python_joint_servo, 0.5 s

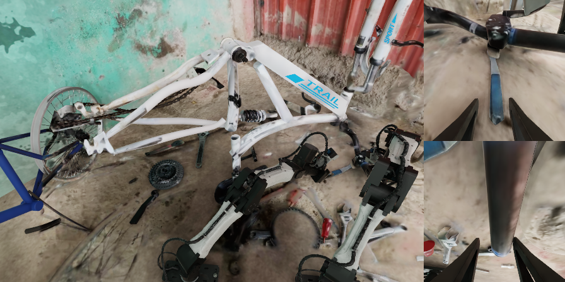R joints -31 134 119 -79 0 -42, 372 -460 68, -7 3 -100, 18 -98 -4, 54. L joints -45 157 128 -6 18 12, 463 -297 37, 34 -77 -53, -91 -40 0, 48. Camera -249 -10 964, 68 19 -71, 14 -98 -13
right.servo_j([-0.548, 2.337, 2.070, -1.378, 0.008, -0.734])
right.gripper.move(0.054)
left.servo_j([-0.779, 2.732, 2.240, -0.108, 0.319, 0.209])
left.gripper.move(0.048)

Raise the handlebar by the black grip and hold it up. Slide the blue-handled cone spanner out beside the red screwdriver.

right.servo_j([-0.549, 2.328, 1.949, -1.202, 0.007, -0.743])
right.gripper.move(0.053)
left.servo_j([-0.783, 2.808, 2.247, -0.070, 0.307, 0.202])
